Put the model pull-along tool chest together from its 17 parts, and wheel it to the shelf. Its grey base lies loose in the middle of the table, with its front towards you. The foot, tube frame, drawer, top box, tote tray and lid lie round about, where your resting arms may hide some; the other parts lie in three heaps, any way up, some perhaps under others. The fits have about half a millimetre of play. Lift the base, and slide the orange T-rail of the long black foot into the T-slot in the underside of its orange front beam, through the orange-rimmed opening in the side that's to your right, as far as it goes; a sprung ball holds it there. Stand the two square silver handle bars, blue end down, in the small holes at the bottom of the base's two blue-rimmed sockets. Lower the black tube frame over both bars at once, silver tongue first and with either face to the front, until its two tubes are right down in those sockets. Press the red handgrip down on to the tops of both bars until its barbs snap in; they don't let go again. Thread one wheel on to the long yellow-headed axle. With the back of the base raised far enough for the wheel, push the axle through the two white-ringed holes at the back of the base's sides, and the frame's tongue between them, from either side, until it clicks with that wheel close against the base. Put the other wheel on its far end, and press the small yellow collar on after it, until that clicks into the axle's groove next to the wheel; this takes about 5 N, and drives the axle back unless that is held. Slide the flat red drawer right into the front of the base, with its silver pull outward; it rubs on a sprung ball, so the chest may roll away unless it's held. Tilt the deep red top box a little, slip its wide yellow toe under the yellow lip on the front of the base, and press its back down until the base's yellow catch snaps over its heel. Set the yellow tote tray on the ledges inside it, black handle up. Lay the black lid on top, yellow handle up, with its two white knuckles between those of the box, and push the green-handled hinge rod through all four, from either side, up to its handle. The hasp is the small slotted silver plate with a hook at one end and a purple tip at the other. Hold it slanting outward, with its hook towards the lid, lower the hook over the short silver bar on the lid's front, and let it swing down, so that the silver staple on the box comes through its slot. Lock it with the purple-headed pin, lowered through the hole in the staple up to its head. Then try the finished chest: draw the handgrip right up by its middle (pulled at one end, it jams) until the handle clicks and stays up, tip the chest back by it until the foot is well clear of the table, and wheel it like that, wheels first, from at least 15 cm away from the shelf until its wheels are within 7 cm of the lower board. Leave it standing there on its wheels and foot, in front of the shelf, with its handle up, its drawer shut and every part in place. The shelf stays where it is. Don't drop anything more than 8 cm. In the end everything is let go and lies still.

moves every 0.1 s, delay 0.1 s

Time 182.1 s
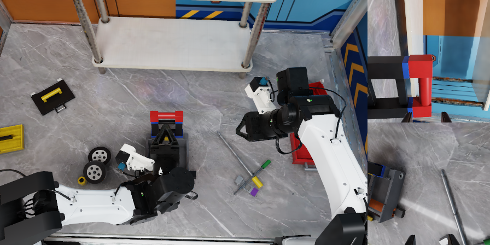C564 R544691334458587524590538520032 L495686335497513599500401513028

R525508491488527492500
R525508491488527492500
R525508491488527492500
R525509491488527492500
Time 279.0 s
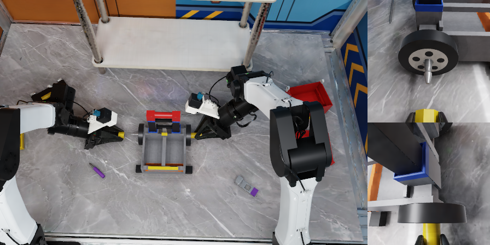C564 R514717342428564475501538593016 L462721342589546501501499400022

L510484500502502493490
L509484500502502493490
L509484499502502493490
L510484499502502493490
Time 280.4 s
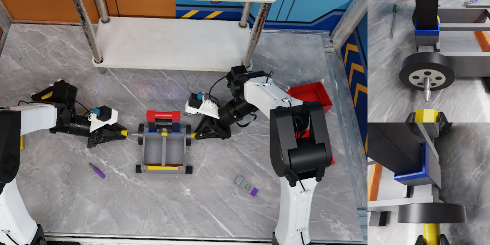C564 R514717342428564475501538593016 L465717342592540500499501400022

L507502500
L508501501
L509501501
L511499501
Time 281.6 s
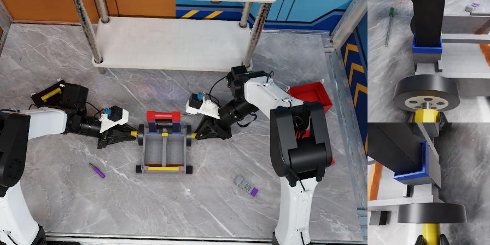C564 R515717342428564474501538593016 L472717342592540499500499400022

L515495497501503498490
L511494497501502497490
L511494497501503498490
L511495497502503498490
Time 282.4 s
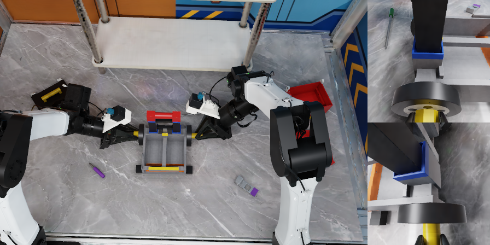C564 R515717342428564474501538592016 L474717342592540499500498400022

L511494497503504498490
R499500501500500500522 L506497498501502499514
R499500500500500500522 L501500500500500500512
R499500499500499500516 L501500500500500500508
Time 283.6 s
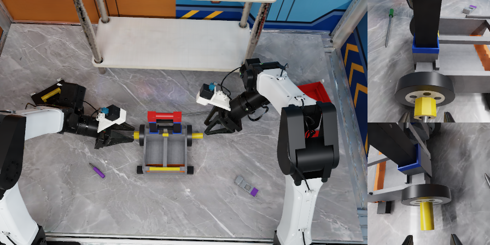C564 R522711345427564478506539592036 L470715341592540498500497400033

R529490483501512494500 L472482503
R531494488502515493500 L483472500501500506500
R532500493503517493500 L495465496500502511500
R531504490501516493500 L499464497500501514500
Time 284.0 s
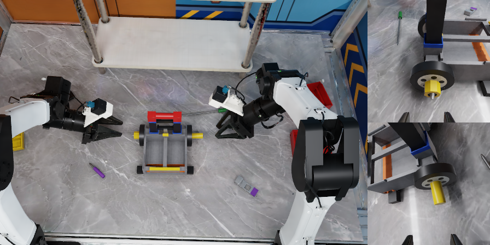C564 R530707340427567487519538591036 L463708343591541501502499400033

R532502491502517492540 L502464498499501518500
R532500494503517492540 L502470496496500521500
R532501491502517492533 L503473496494499523500
R534501491502517492513 L502471496495498524500
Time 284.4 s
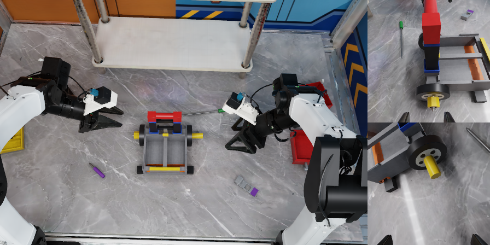C564 R539708336430572500536536586079 L465693343586552500498504400033

R534503490502518492506 L500469496495497525500
R533503489502517492500 L499471496495496524500
R534503489502518492500 L499470496495496525505
R537503489502519491500 L499471495494495527505
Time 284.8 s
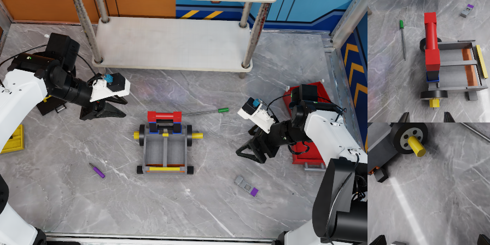C564 R548707333436575513553532578088 L469680344575566500496505400034

R533504490501517492500 L498478496494496525500
R533504489501518492500 L506489497493495523500
R534504487501518492500 L512501497491495522500
R532504487501517492500 L515504498492495520500
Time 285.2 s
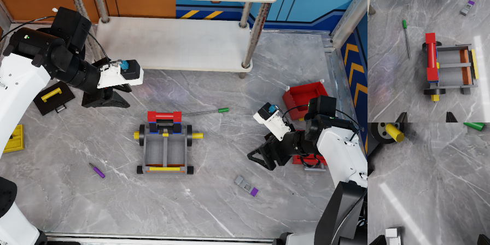C564 R557707329444579524568528567088 L474666343563577502496506400037

R537504486501519491500 L520510501494495516500
R540505485501521490500 L522518502495494514500
R546506482500524490500 L518527505496494511500
R547505481501525489500 L513531508497495509500
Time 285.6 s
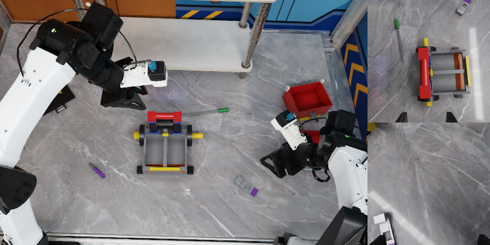C564 R568707325455582536582522552088 L484665340555584498495502400037

R548504482501525489500 L503525511499495507500
R547505481500525489500 L500520513500495506500
R545505482500524490500 L498516514501496505500
R540506483500521491500 L497515513501496505500
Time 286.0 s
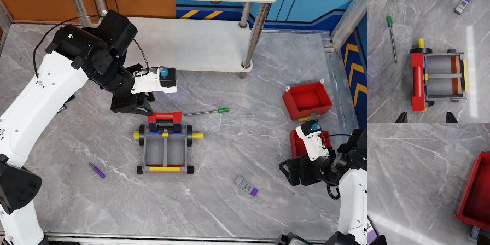C564 R582707319473584547595514529088 L486669339552585497496499400037

R534506485500518491500 L496515512501497505500
R523505490500512493500 L496515511501497505500
R519504492500510494500 L497512510500498505500
R519504493500509494500 L498509507500499503500
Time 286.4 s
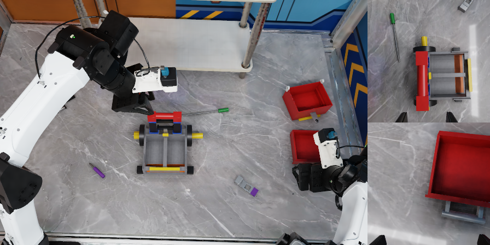C564 R591708315486585550599509512088 L486671340550586499498500400037

R519504492500509494500 L499504504
R518504493500508495500 L500497501
R516503493500508495500 L501495500
R515503493500507495500 L500494499
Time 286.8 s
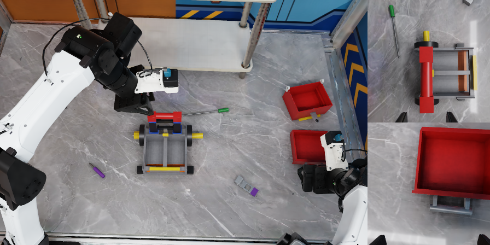C564 R595708314492586551600507505088 L486674342548588498499499400037

R514504493500507495500 L500495499
R515503493500507495500 L500495499
R512504494500506496500 L501495499
R510503496500504496500 L500495499
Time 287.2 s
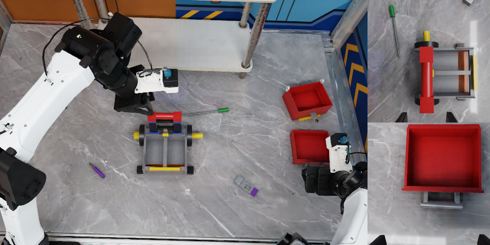C564 R597708313496586552600505499088 L486674342548588498499499400037

R507503497499503496500 L500495499
R506503497499502496500 L500495499
R506503497500502496500 L501495499
R506503497500502497500 L500495499
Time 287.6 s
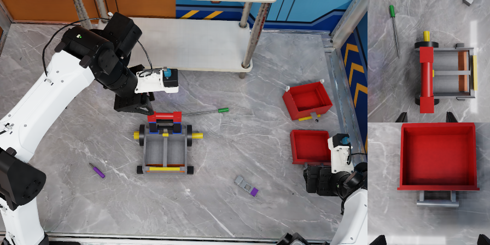C564 R598708312498586551600504497088 L486674342548588498499499400037

R505502498 L500496499
R504501499 L500498499
R503501499
hold
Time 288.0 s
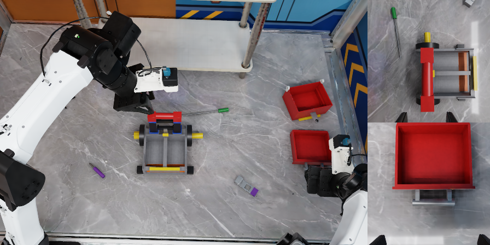C564 R599709312500586551600502496088 L486673342548587499499500400037

hold
hold
hold
R499511507 L507512499499499500500
R499519512 L513521500
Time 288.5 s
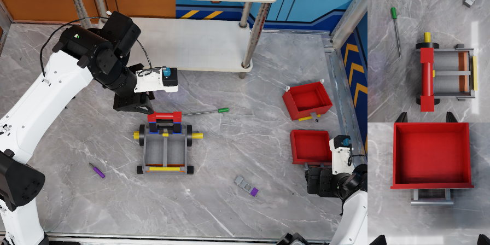C564 R600709312501586551600502496088 L486673342549587499499500400037

R500523514 L514526501500498501500
R501520515 L515526502
R503515516502500498500 L513522504
R503512515 L510520505
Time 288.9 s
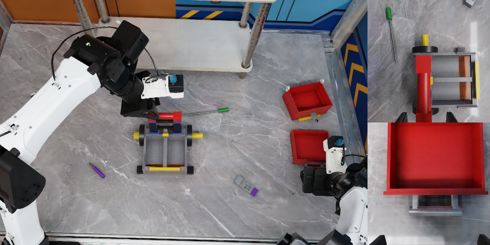C564 R599716314500587550600502497088 L490679341549587498499499400037

R502510512 L507517505501497501500
R502508511 L505516504
R501508509 L504515504
R500509508 L504516503
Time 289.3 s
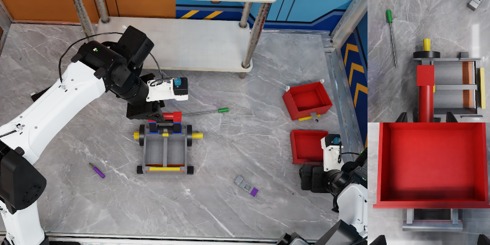C564 R600719317501586551600501497088 L492682342550587499500499400037

R499509507 L504517502
R499509508 L504518502500499503500
R499507507 L503517502500499503500
R499505505 L501515503500498503500
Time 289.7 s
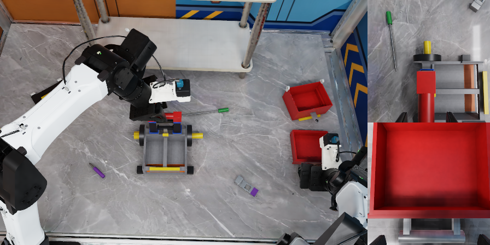C564 R600722319501586552600500497088 L494683342551586500500500400037

R498504503 L499515502499498503500
R498503503 L499515502499498504500
R497503502 L499514501499499504500
R497503502 L498514501499499504500
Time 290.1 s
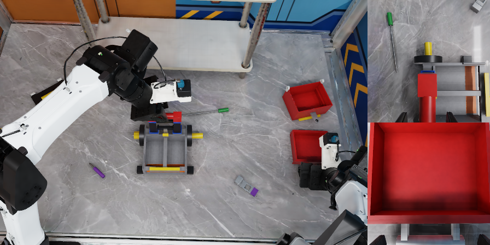C564 R601722319502585552600500497088 L494684342551586501500501400037

R497503501 L499513501499499503500
R498502501 L499511501499499502500
L500508501
L500505501
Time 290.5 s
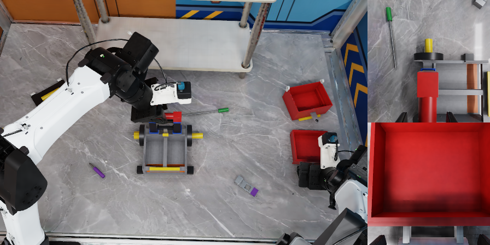C564 R600723320501586552600501497088 L494686342549587501501501400037

L501504501
L500503500
L500502500
hold
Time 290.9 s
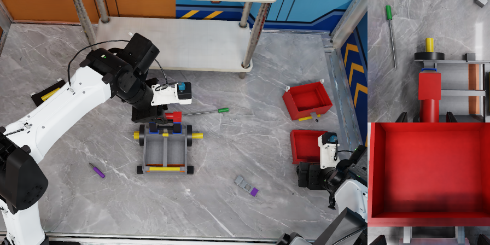C564 R600723320501586551600501496088 L494687342548587501501500400037

hold
hold
R500500500500500500461 L500500499499500500469
R500500500500500500461 L500500499499500500469
R500500500500500500479 L500500500499500500485
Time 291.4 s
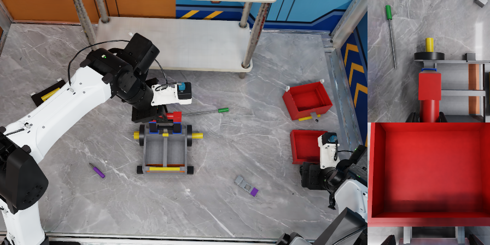C564 R600723320501586551600501496065 L494687342548587501501500400019

R500500500500500500489 L500500499499500500491
R500500500500500500489 L500500499499500500491
R500500500500500500489 L500500499499500500491
R499486500 L498504497498500502490
R498473499 L497508495497500503490
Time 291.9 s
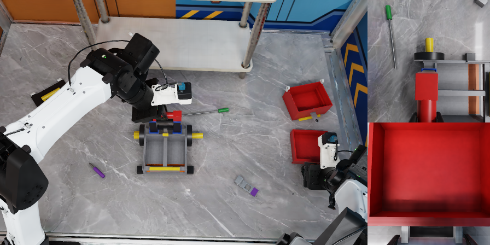C564 R600723319501586551600501496060 L494687342548587501501500400016

R486469492 L496510494496500504490
R475469487 L495513493496501505490
R468478481 L494515492495501506490
R464490475498501503490 L493517491494501507490
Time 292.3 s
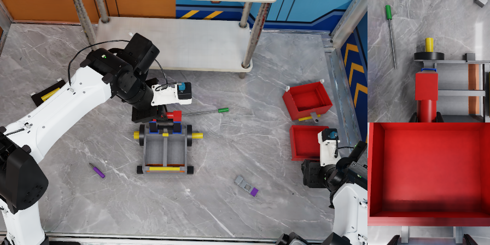C564 R596713319502584554600498498060 L494687342548588501501500400016

R461500470495502504490 L492520489493501508490
R459503468495502504490 L491522488493501508490
R472502476496503503490 L491523487493501508490
R475501476497505502490 L489525486492501509490
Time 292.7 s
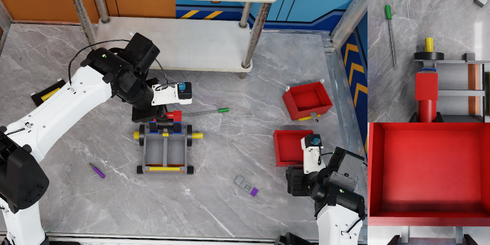C564 R582710313499584554600499502060 L494687342548588500501500400016

R473501476496505501490 L488528485491501510490
R465501472496504501490 L487530483490501511490
R478500478497505501490 L487530483490501511490
R482501477497509501490 L486533482489501512490
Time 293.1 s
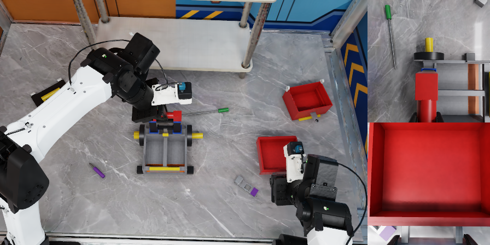C564 R570708307496584554600500506060 L494687342548588500501500400016

R481503476496510500490 L485535481489501513490
R471499474498507500490 L484538479488501514490
R485499481499510500490 L484538479488501514490
R490497484500514499490 L483541477487501515490
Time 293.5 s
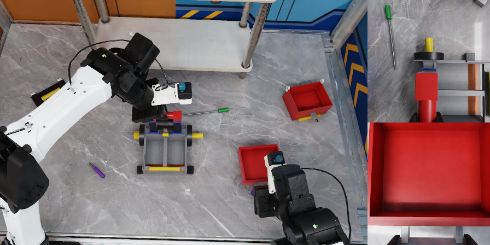C564 R558709300492586551599502512060 L494687342548588500501500400016

R488492486502516499490 L482543476486502516490
R476489483503511499490 L481545475485502517490
R486487492504514500490 L481545474485502516490
R488487495506517501490 L481545474485502516490
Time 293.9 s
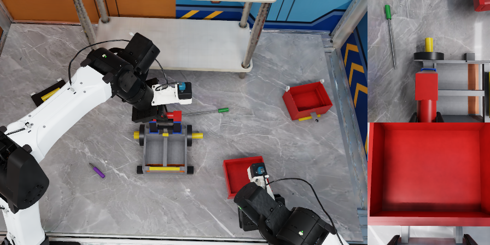C564 R549709292493588546599501513060 L494687342548588500501500400016

R485486494507516501490 L481545474485502516490
R473486488506511501490 L481545474485502516490
R482487495506511502490 L481545474485502516490
R482487496507512503490 L481545474485502516490
